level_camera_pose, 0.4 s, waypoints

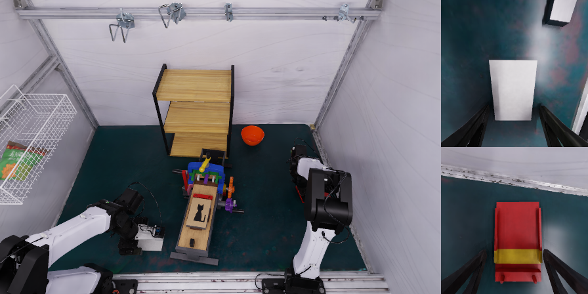R 369 848 504, 48 87 12, 19 3 -98, 91. L -285 858 293, 18 98 -1, -3 -1 -100, 78. Camera 873, 0 75 66, 100 0 0
R592712376548587512519503402091 L429714323518598499497499400078

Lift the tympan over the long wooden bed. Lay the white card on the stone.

R593714375548587510519500402092 L429715324518598500497500400078
